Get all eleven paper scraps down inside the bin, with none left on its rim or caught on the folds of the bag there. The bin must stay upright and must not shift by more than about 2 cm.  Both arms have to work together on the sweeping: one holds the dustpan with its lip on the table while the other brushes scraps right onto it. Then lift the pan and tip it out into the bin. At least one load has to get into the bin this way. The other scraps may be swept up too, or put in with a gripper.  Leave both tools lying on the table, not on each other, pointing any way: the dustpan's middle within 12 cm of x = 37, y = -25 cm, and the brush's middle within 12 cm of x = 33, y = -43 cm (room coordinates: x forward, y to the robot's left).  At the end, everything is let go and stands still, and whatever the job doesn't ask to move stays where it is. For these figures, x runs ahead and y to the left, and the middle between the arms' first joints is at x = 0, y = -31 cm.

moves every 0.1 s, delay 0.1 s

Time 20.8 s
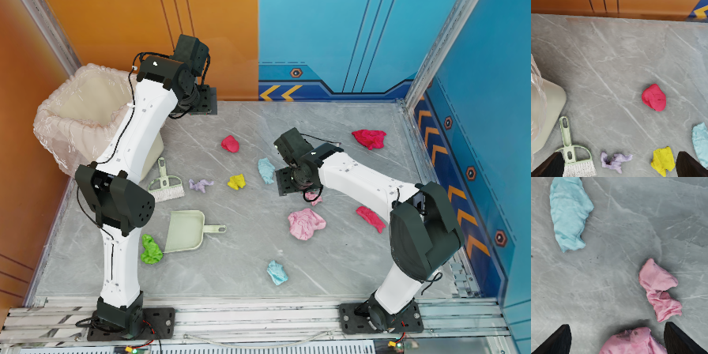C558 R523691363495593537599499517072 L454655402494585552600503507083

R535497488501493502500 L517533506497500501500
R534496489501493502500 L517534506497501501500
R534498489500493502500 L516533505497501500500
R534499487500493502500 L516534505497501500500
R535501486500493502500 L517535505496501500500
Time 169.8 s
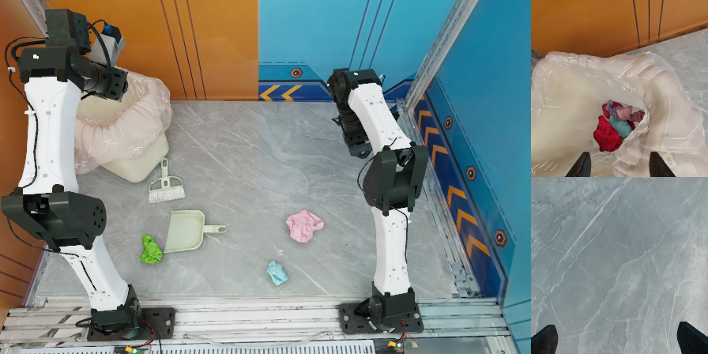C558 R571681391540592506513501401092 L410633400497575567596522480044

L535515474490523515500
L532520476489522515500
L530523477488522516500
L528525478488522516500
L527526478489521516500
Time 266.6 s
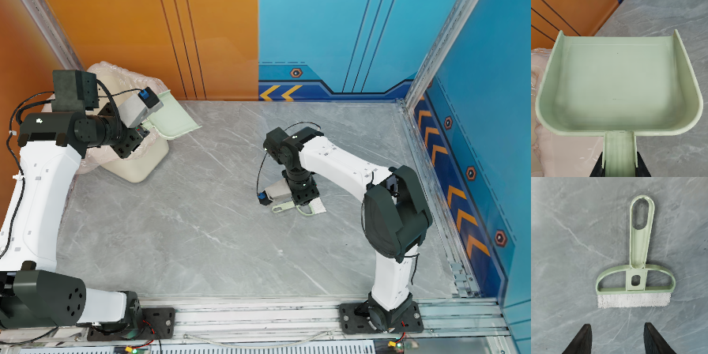C558 R527694354518598506468500595041 L431643371527573563566534432019

L535525498500506490490
L533526499500506490490
L532527499500505490490
L532526499500506490490
L532527500500506490490
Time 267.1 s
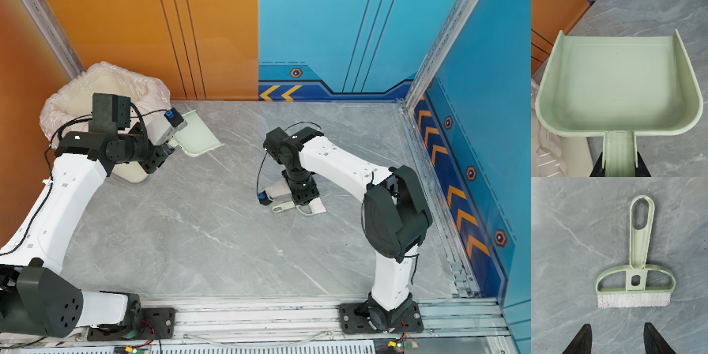C558 R527694354518598506468500595041 L443657369536574556563525427019

L532528500500506490490
L532530500499506490490
L531533501498506489490
L531536501498506489490
L530539501497506490490
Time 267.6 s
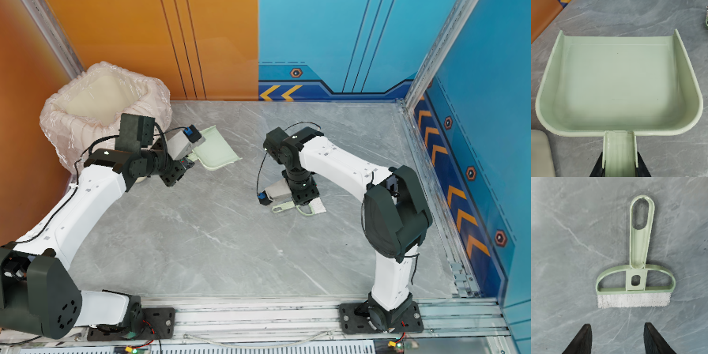C558 R527694354518598506468500595041 L452668367543573552561519423019

L531539500497506490490
L531536501497506490490
L530536500497506490490
L530537499497506490490
L529538498497506490490
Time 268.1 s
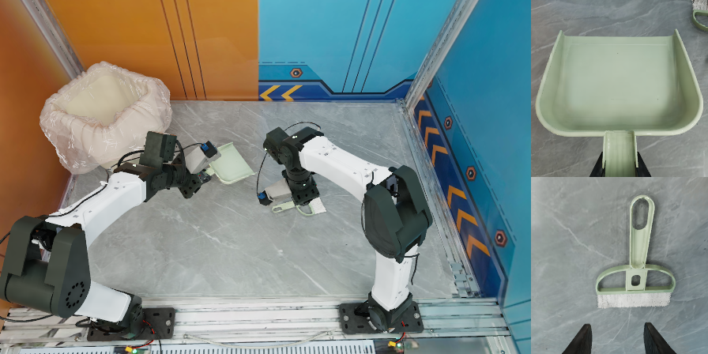C558 R527694354518598506468500595041 L462686367552573545557510419019

L527536497497506490490
L521524498499505492490
L518519498499504492490
L516515498500504493490
L515518496499504493490
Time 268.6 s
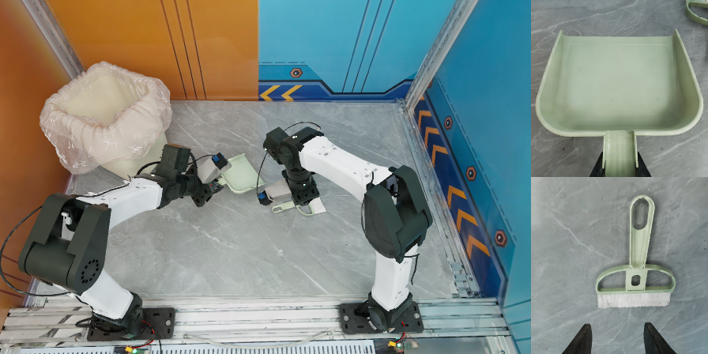C558 R527694354518598506468500595041 L469698367557571541555505416019

L513520494497504494490
L512518493497504495490
L510512494498503495490
L508511494498503496490
L506512493498503496490
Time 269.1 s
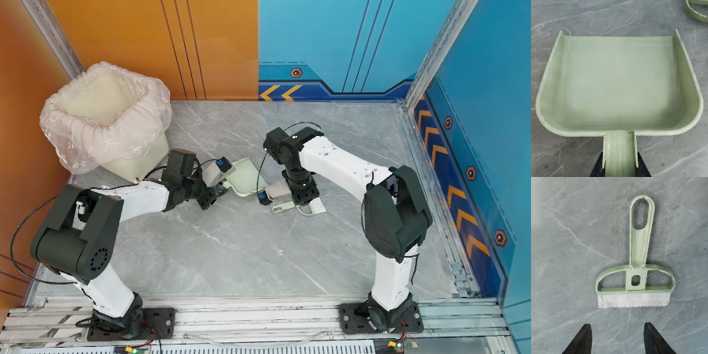C558 R527694354518598506468500595041 L472703367560569540554503416019

L505514493497503496490
L505516492497503497490
L504515492497503497490
L504512493497503497490
L504509493497503497490
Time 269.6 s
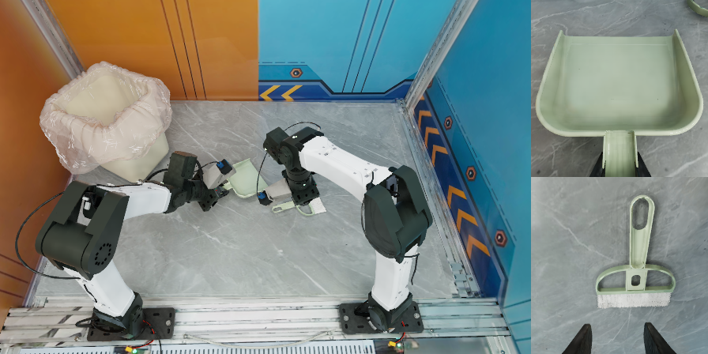C558 R527694354518598506468500595041 L472706367560569540554503416019

L504507493498503497490
L504506492498503497490
L504506492497503497490
L504507491497503497490
L503506493497502498490
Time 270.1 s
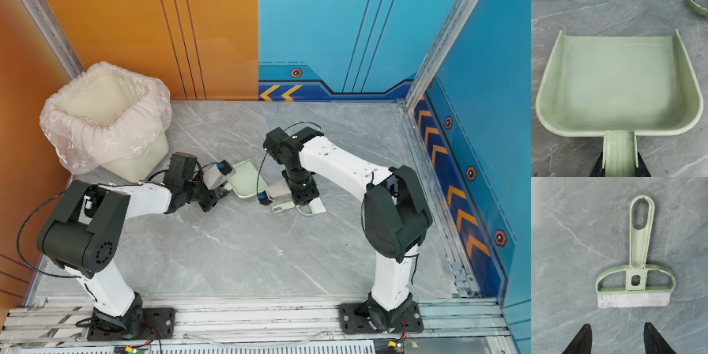C558 R527694354518598506468500595041 L472706367561568540553502415019

L502505495498501498490
L501502498
hold
hold
hold
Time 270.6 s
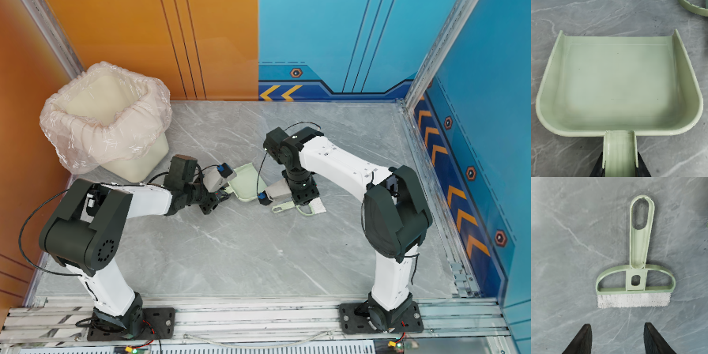C558 R527694354518598506468500595041 L473708365563568538552500414019

hold
hold
L500505500
L500509500
L500511499
L500510500
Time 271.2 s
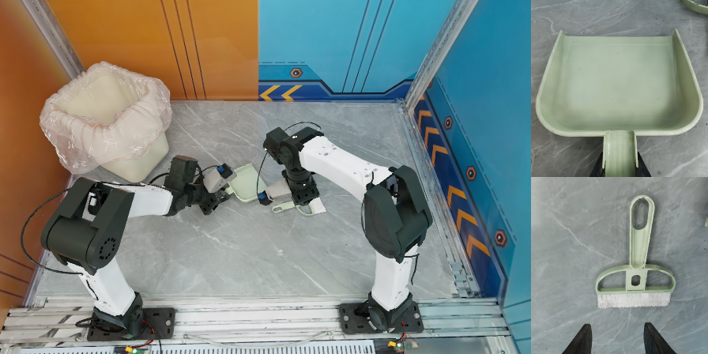C558 R527694354518598506468500595041 L473709365563568537552499414019

L500506501
L500504501
L500504500
L499503499
L499502499499500501524
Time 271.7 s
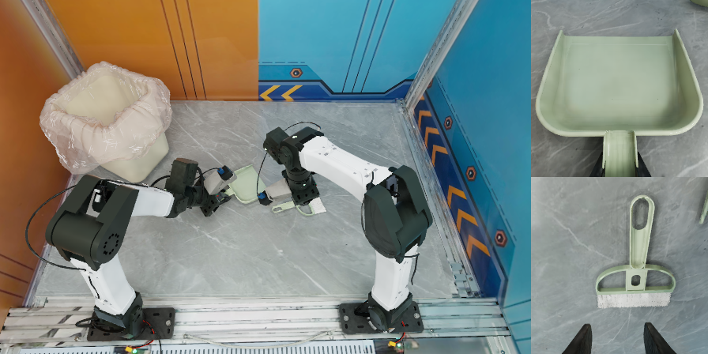C558 R527694354518598506468500595041 L473711366564567538552500414019

L499501499499500501524
L499501499499500501520
hold
L499493499
L499486499
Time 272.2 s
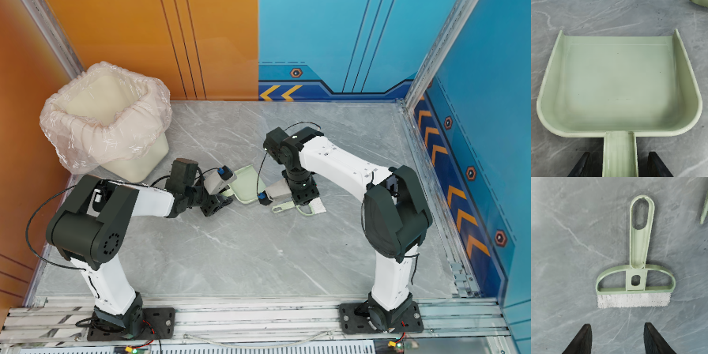C558 R527694354518598506468500595041 L473711365564567538552499414042

L499472499
L500457501
L501452504
L501456504
L499474500
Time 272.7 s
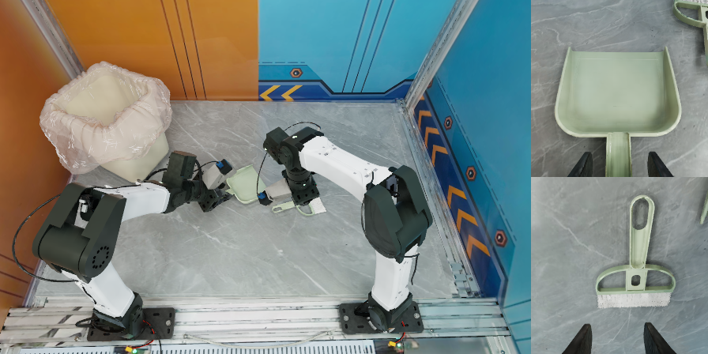C558 R527694354518598506468500595041 L473702366563567538552499414042

L498487497
L498491498
L500489501
L500488503
L501487504503500500500
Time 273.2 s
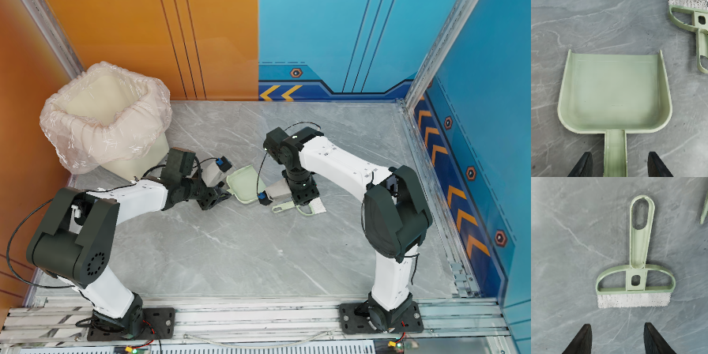C558 R527694354518598506468500595041 L473700364563569536552497414042

L501489504503500500500
L500494502
hold
L499502500
L499502500
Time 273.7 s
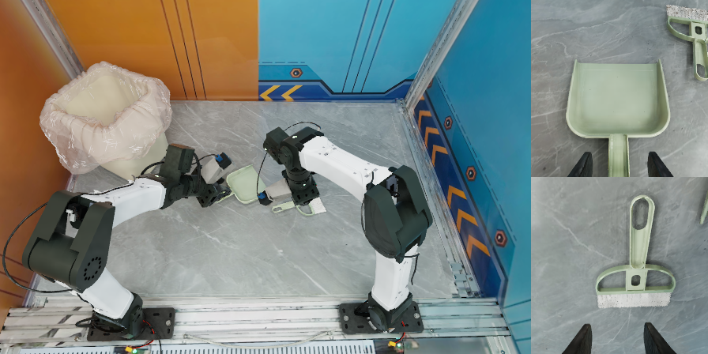C558 R527694354518598506468500595041 L473697365563568537552499414042

L499502501
hold
hold
hold
hold
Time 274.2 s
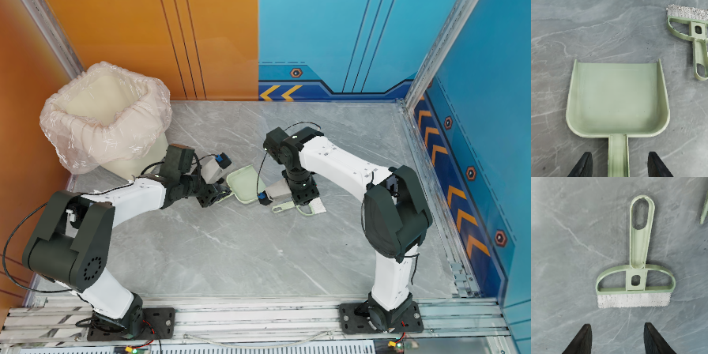C558 R527694354518598506468500595041 L473697365563568537552499414042

hold
hold
hold
hold
hold
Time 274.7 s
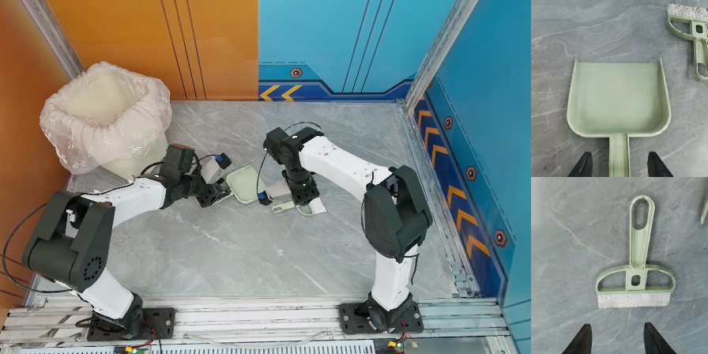C558 R527694354518598506468500595041 L473697365563568537552499414042

hold
hold
hold
hold
hold
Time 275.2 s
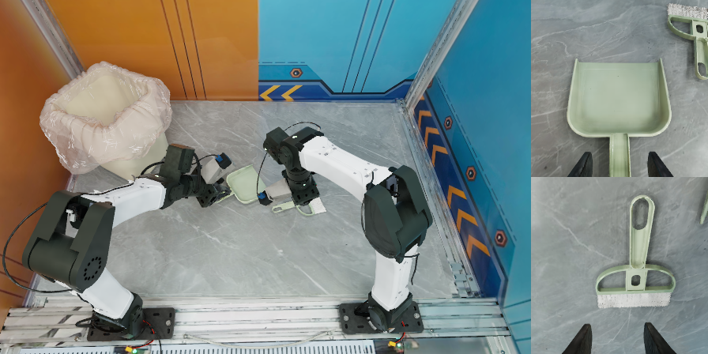C558 R527694354518598506468500595041 L473697365563568537552499414042

done
